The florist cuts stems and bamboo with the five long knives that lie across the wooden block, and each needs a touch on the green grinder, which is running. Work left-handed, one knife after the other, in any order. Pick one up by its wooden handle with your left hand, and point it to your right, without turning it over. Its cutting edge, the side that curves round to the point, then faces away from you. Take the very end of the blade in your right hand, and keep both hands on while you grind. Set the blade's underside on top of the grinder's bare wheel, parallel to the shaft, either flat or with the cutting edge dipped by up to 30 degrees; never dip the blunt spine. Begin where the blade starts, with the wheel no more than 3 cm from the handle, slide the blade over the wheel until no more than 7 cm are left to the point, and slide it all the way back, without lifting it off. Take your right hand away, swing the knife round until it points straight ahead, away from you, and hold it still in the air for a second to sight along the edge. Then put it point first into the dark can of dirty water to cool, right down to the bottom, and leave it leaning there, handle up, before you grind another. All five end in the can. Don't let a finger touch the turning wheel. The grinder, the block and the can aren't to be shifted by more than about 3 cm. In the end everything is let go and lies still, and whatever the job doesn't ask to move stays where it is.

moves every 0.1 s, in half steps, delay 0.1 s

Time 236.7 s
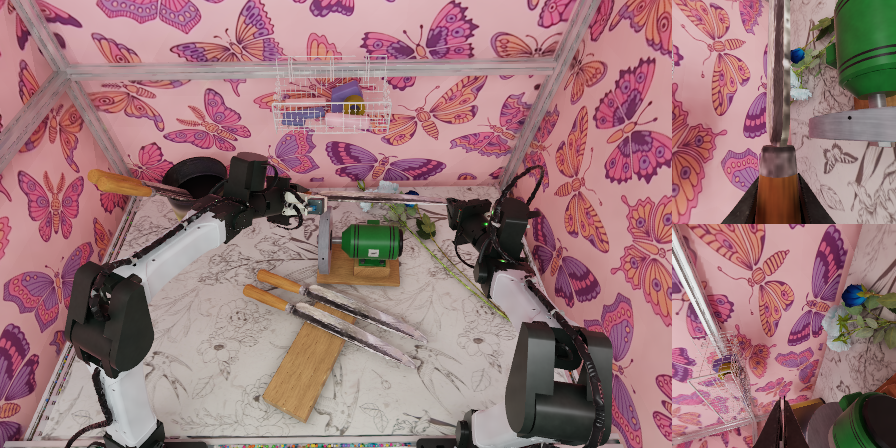C550 R560659399472523593499597476002 L482662406560551562497578438025

hold
hold
hold
hold
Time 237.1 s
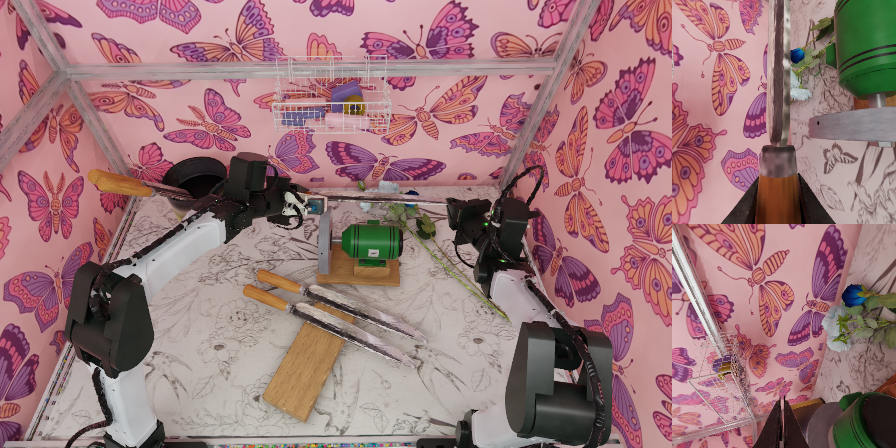C550 R560659399472523593499597476002 L482662406560551562497578438025

hold
hold
hold
hold
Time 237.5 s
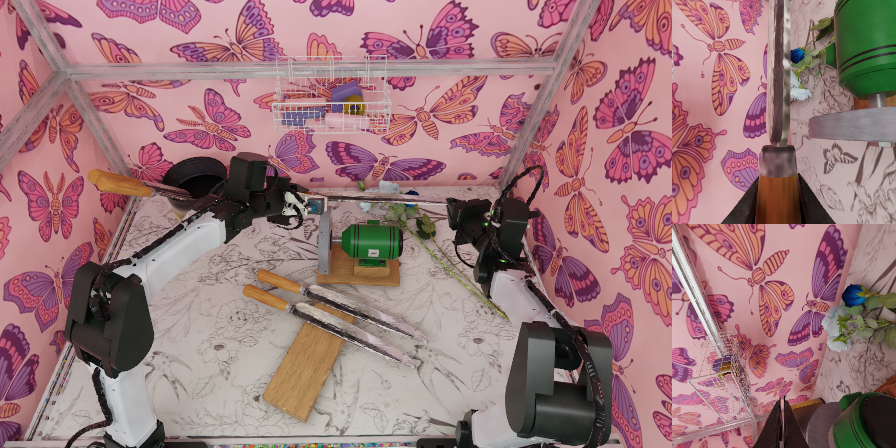C550 R560659399472523593499597476002 L482662406560551562497578438025

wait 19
R499502498500500500540
R499502498500500500540
R502502495499500498540
R505504493498502496521 L505490502
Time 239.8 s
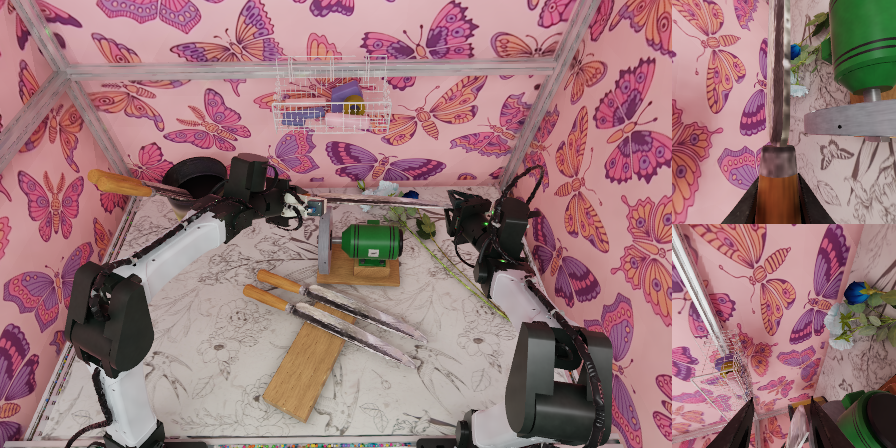C550 R560658399471522593498597477044 L481664406558554561495577437025

R513500468496502497514 L508488503503502494490
R519496445 L508488503503502494490
R526494424 L496484500504500495490
R530498419492502497500 L484480499505498497490
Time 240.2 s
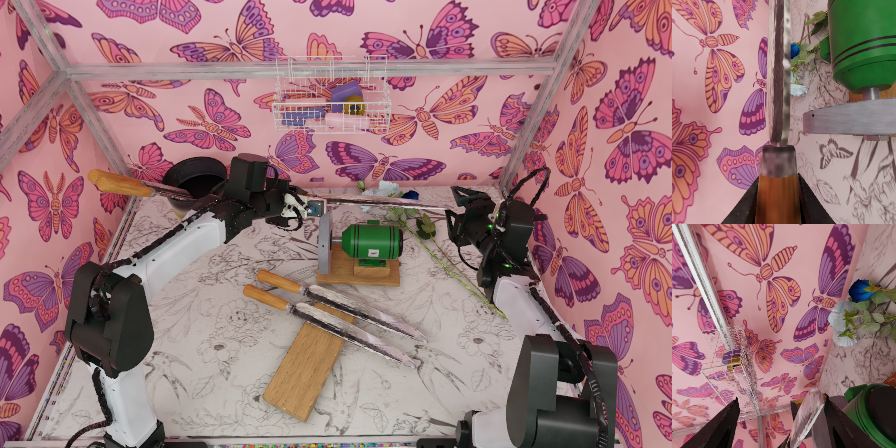C550 R561654395471519594498598480061 L481664406558554561495577437025

R517516446489498497500 L456474498507488505490
R507534474487496498500 L433468497511480512490
R498554501485496497500 L404456493516466523490
R499560512485498497500 L386454494518456531490
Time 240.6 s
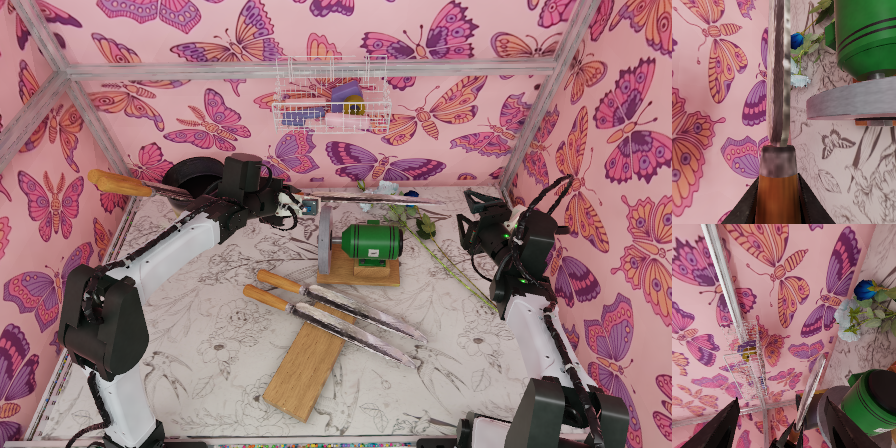C550 R563649387470516594498599483061 L476662407553554566496579439025

R502558512485500497500 L372456488518446536490
R502550508487500498500 L364464485516440539490
R504538503491502496500 L356468478516434539490
R504534503493502495500 L350464472516430539490
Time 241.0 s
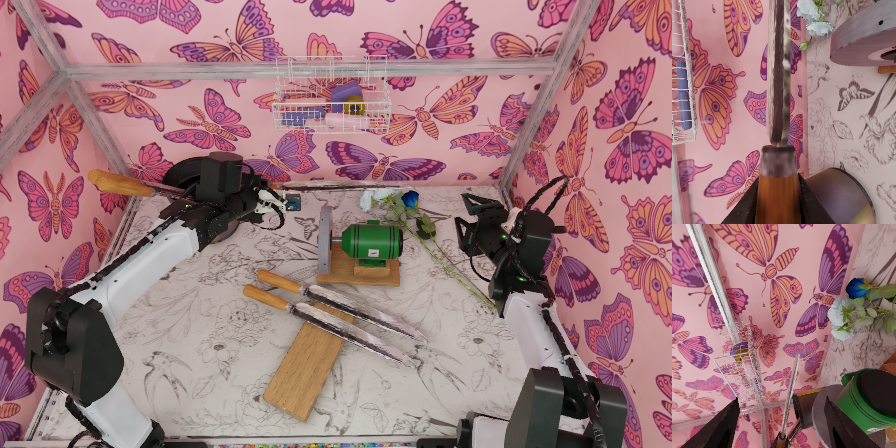C550 R563652388470519593497598480061 L460654405529552580497584446025

R504534503493502495500 L345456461517426536490
R504534503493502495500 L343446453518424534490
R504530503492502497500 L343438440522424529490
R504522503494502497500 L342434431523422526490
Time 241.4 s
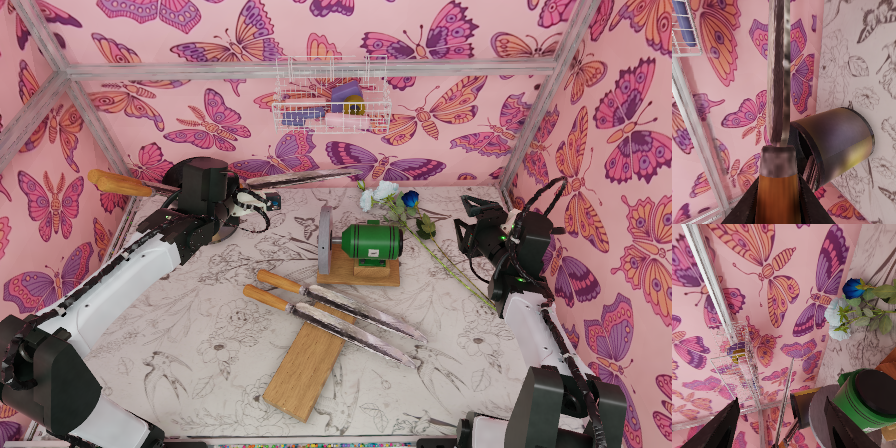C550 R563654388470520593498598478061 L440648399496547588498588453025

R501512502 L344432416524420521490
R500508500 L347430408527418517490
R500506500 L352434397531416511490
R500506500 L353436387533414508490
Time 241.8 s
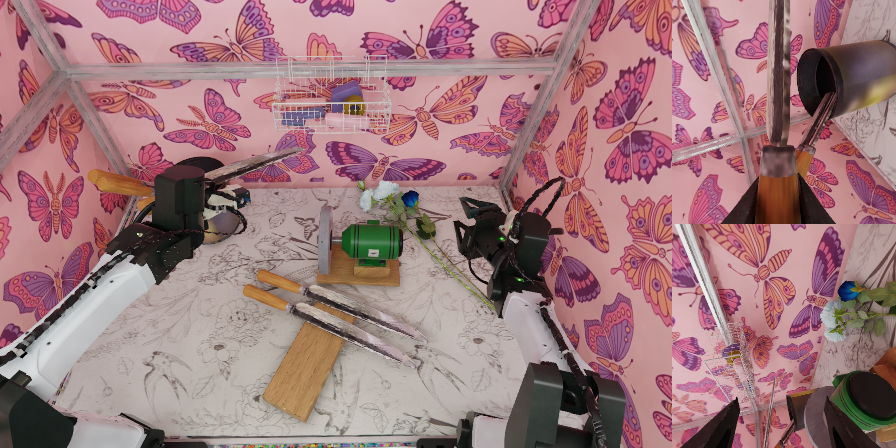C550 R563655388470521593500597478061 L421637388464535587502593464025

R500506500 L363442379534416505490
L369446374536418504490
L388458380534426500490
L405466391531434500490
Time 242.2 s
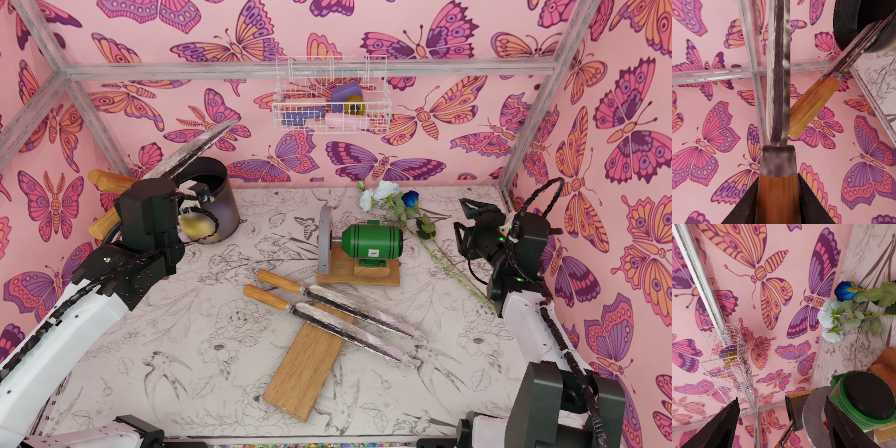C550 R563656388471523593500597476061 L403627372437520575509598481025

L430478417525446501490
L447490437519456502490
L464502460510468502490
L476508476505476502490
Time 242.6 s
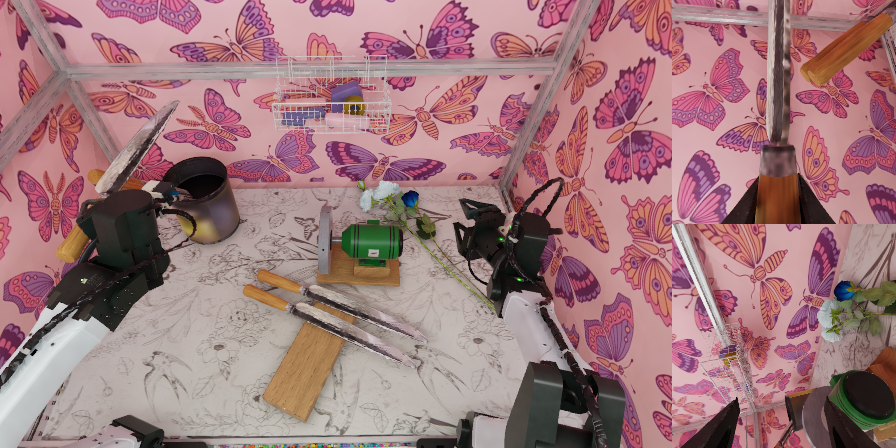C550 R563657388471523593500597476061 L394621361424512564513599496025

L483508484504480503490
L486510487504482503490
L486510487504482503490
L486508487501484502490
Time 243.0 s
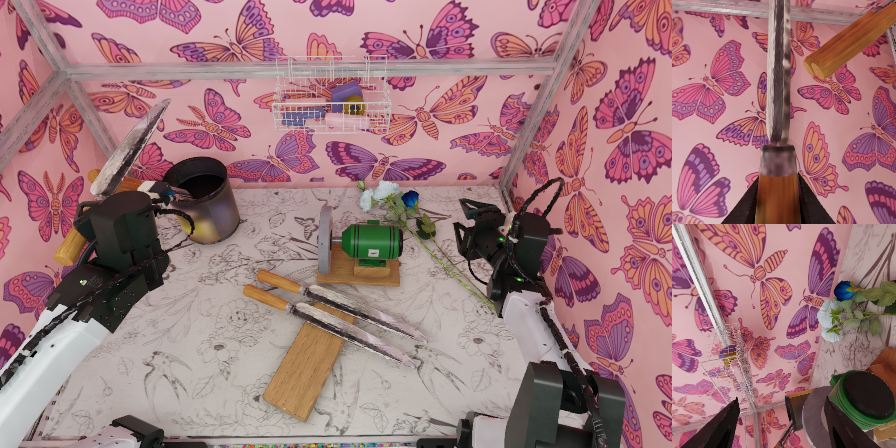C550 R563657388471523593500597476061 L393621361422511562513599498025

L489506488501486502490
L491504491501488502490
L495504494499492503490
L497506499
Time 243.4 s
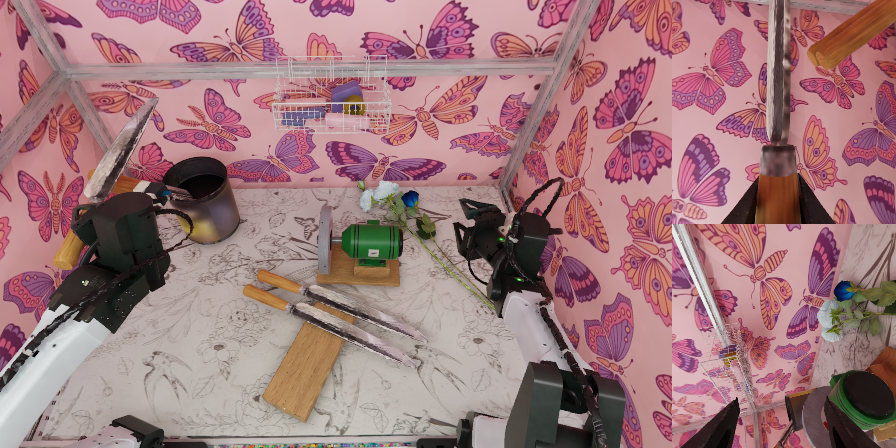C550 R563657388471523593500597476061 L392621359420510559513599501025

L501506502
L503506505
L503504505
L502504504
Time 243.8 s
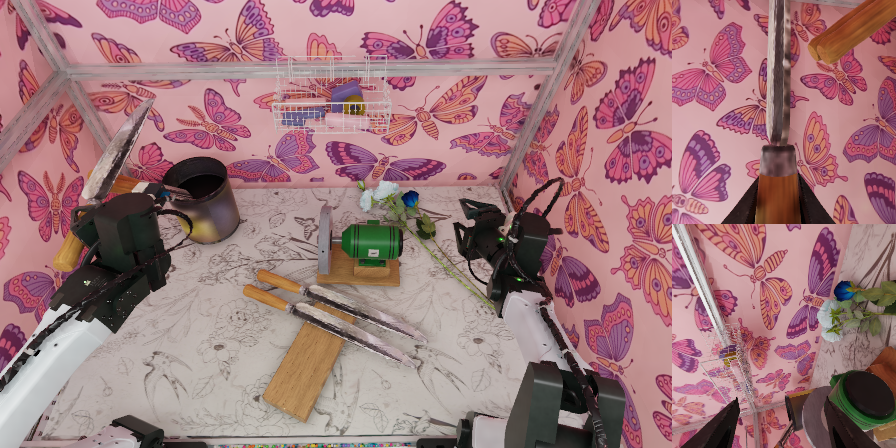C550 R563657388471523593500597476061 L391622358418510556512599501025

hold
hold
hold
hold
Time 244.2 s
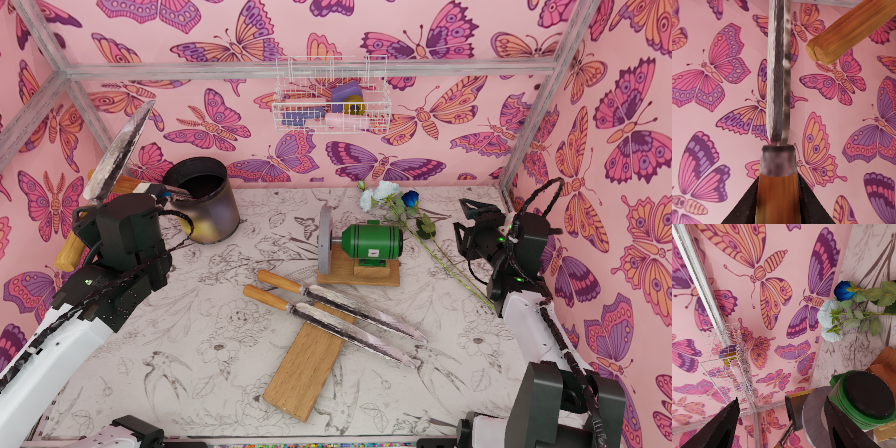C550 R563657388471523593500597476061 L391622359418510556512599500025

hold
hold
hold
hold
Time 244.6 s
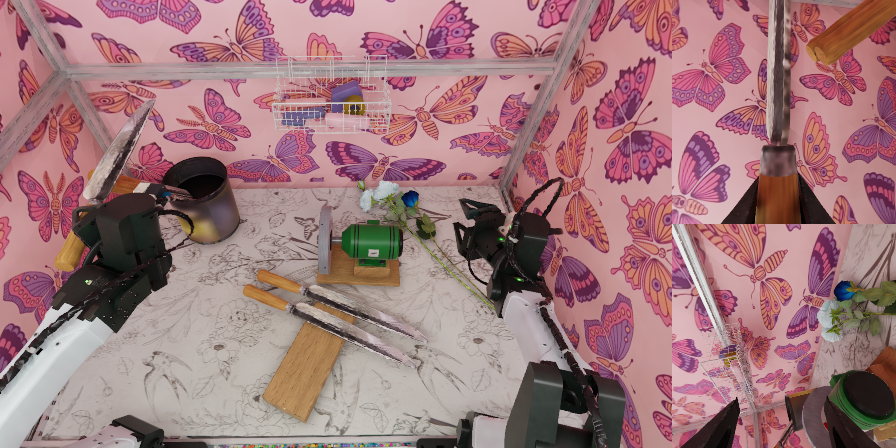C550 R563657388471523593500597476061 L391622359418510556512599500025

hold
hold
hold
hold
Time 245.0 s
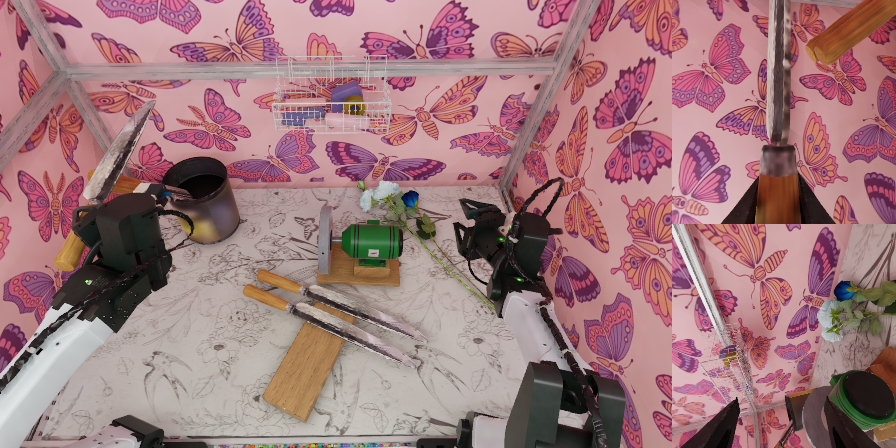C550 R563657388471523593500597476061 L391622359418510557512599500025

hold
hold
hold
hold
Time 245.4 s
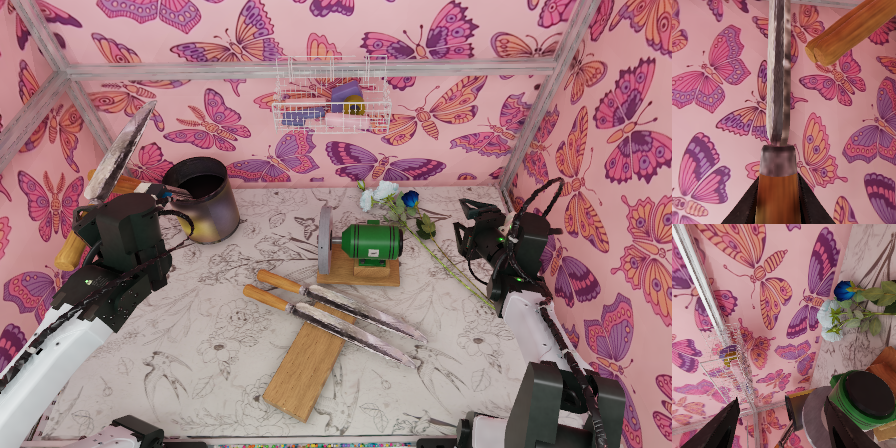C550 R563657388471523593499597476061 L391622359418510557512599500025

hold
hold
hold
hold
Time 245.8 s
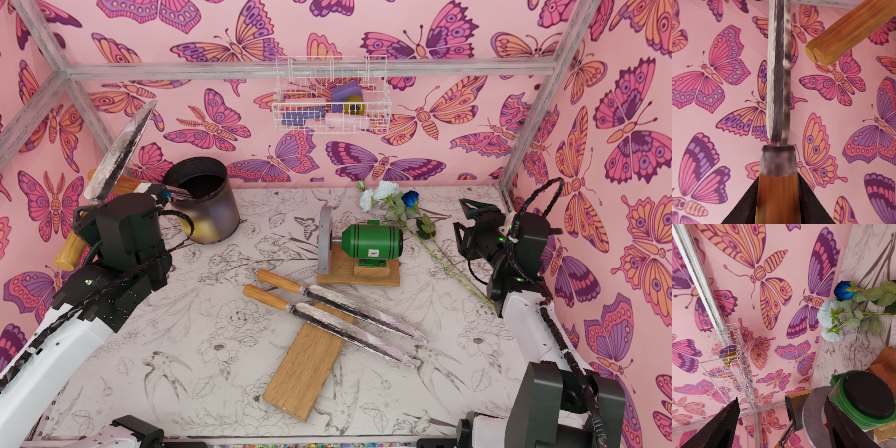C550 R563657388471523593499597476061 L392622359418510557512599500025

hold
hold
hold
hold
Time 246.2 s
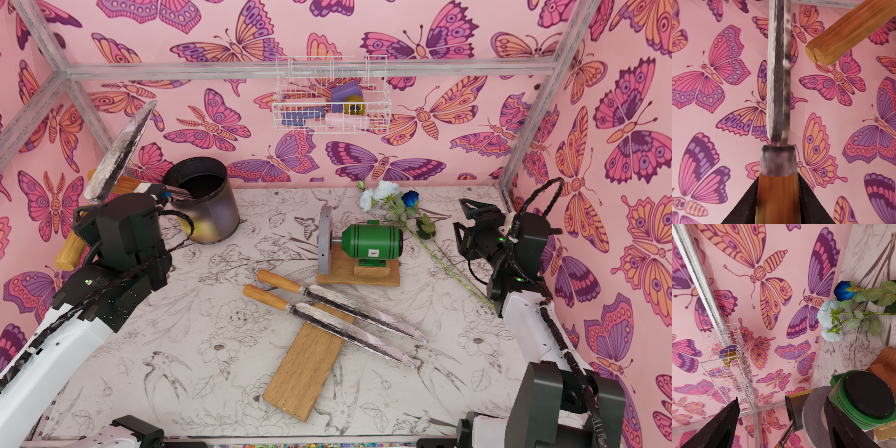C550 R563657388471523593499597476061 L392622359418510557512599500025

hold
hold
hold
hold
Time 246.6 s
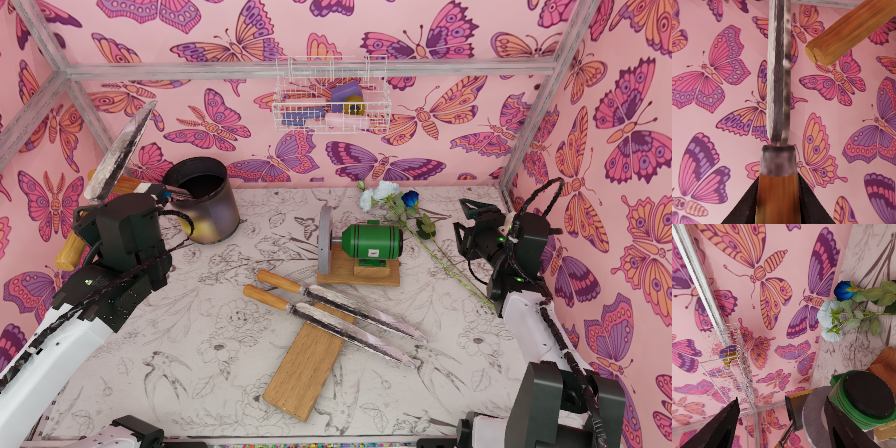C550 R563657388471523593499597476061 L392622359418510557512599500025

hold
hold
hold
hold
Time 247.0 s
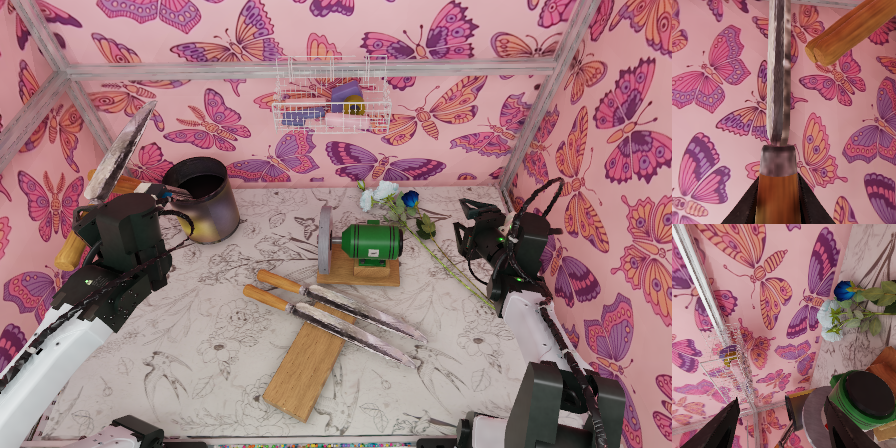C550 R563657388471523593499597476061 L392622359418510557512599500025

hold
hold
hold
hold
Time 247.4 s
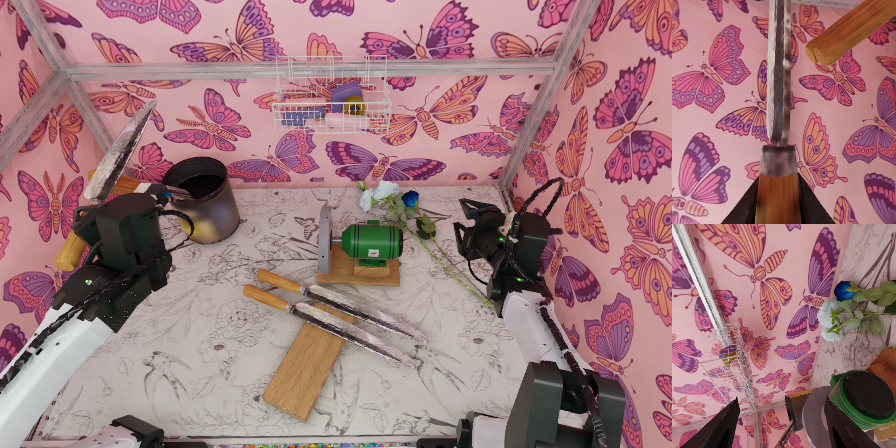C550 R563657388471523593499597476061 L391622359418510557512599500025

hold
hold
hold
hold
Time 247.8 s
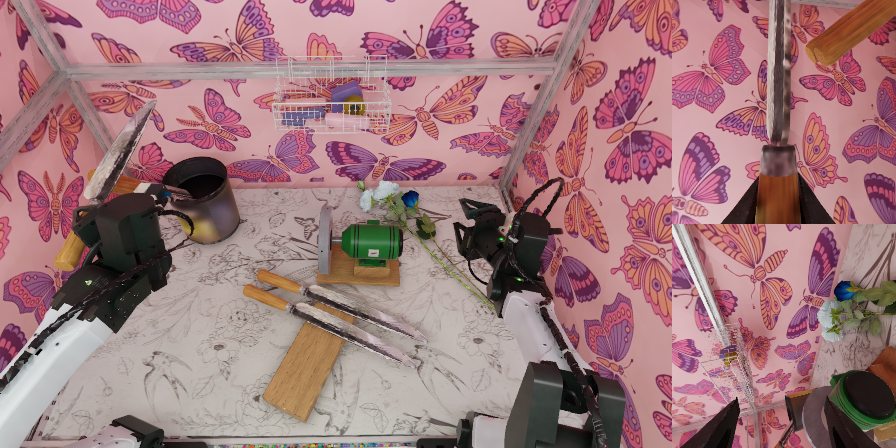C550 R563656388471523593499597476061 L391622359418510557512599500025

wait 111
L501506511484504504490
L504512521470510507490
L503508532451514510490
L506502542440520511490
L505498545435522509490
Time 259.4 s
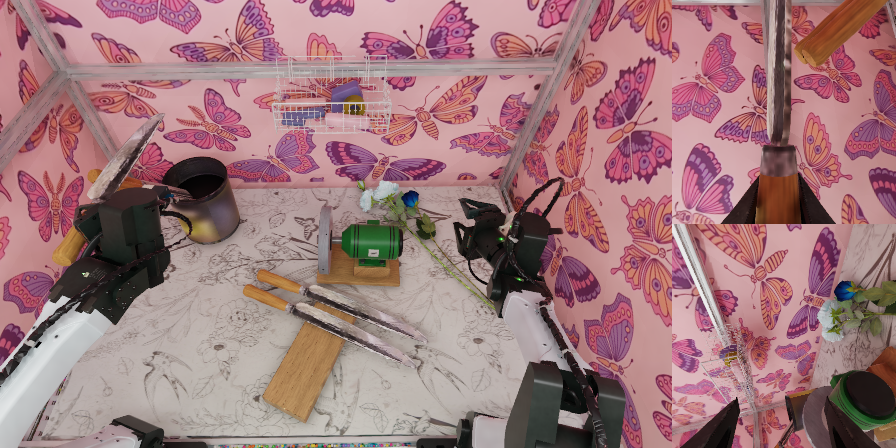C550 R563656388471523593500597476061 L391623361420515558509599487025

L502502539430522509490
L501508533431520506490
L499514528431520506490
L497516520441516504490
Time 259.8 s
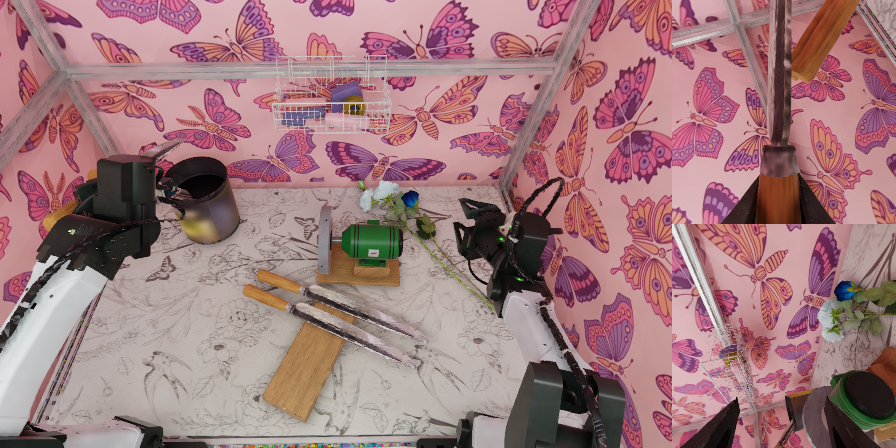C550 R563656388471523593500597476061 L391620368424529558505592460025

L495512516451514501490
L495508512467508501490
L495502507480504501490
L497504504488502502490
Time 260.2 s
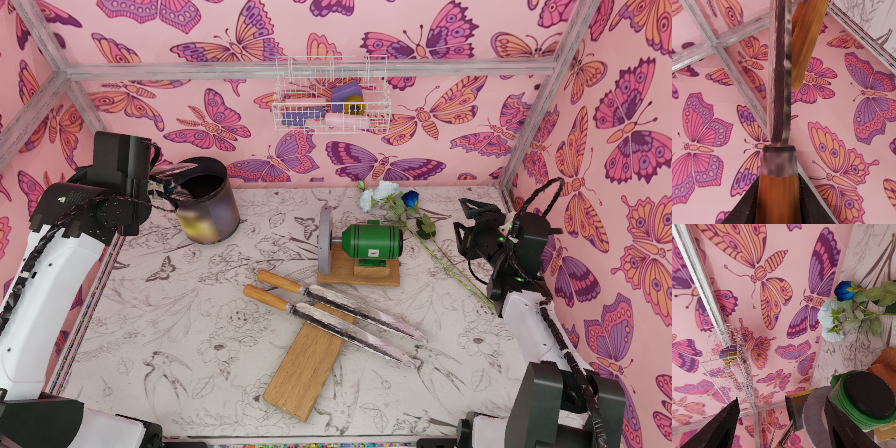C550 R563656388471523593500597476061 L390621371427541555504582443025

L498502501492502502490
L499500503495502503490
L497498504
L497498504496500505490
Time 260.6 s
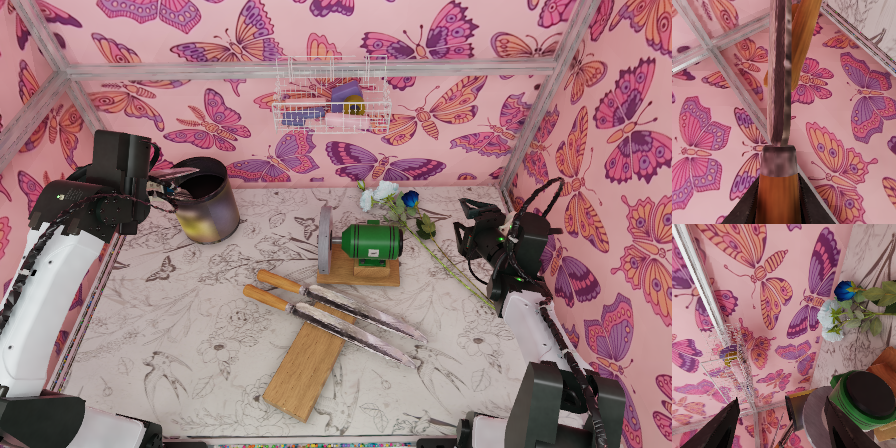C550 R563656388471523593500597476061 L390621371428543555504581441025

L497498504
L499498503
L499496503
L498496501
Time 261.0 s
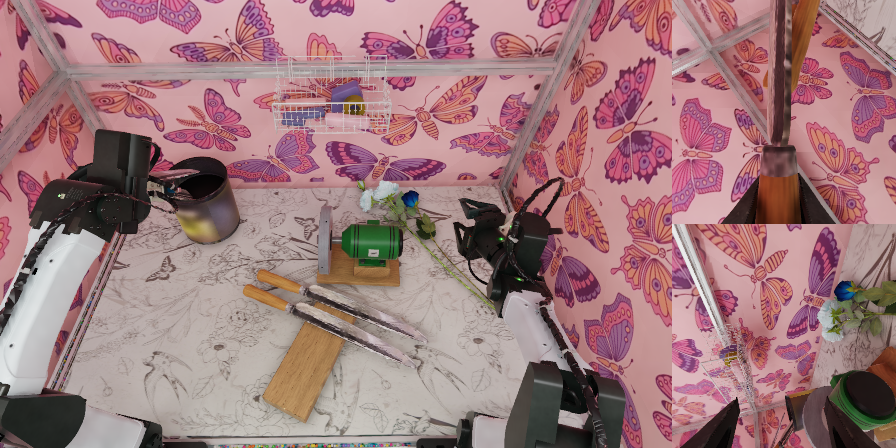C550 R563656388471523593500597476061 L390621371428543554503580440025

L497496499
L498498496
L498498496
L498498496
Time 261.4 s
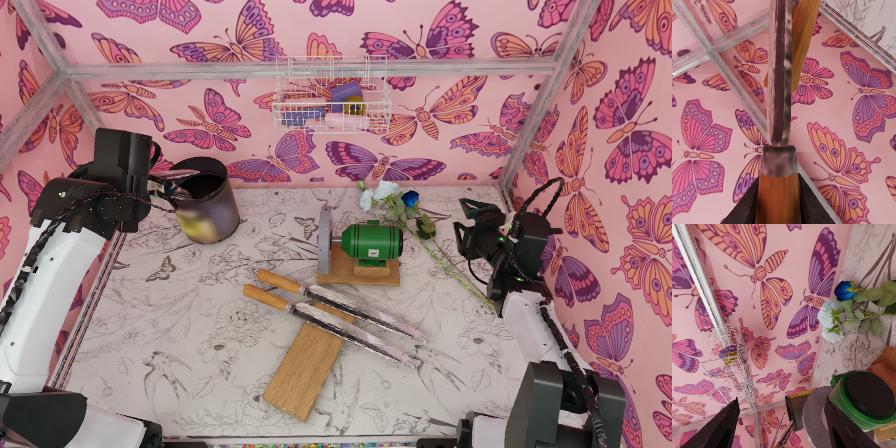C550 R563656388471523593500597476061 L390621371428543554502580440025

L497498499
L497498499
hold
hold
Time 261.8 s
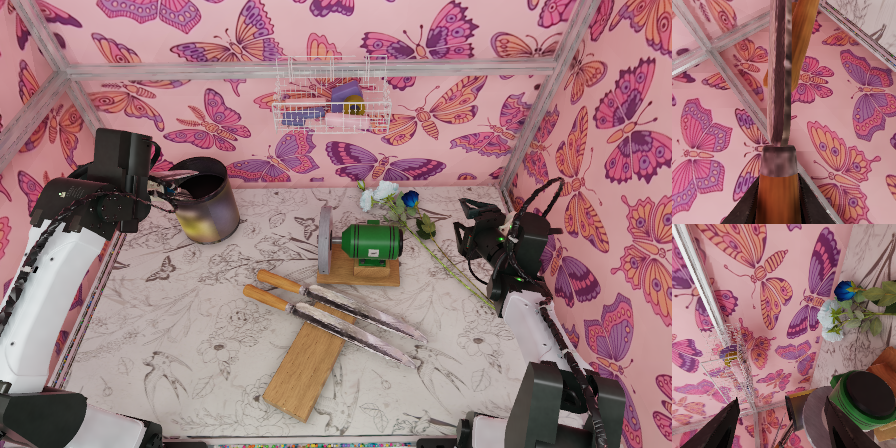C550 R563656388471523593500597476061 L390621371427543554502580440025

hold
hold
hold
hold
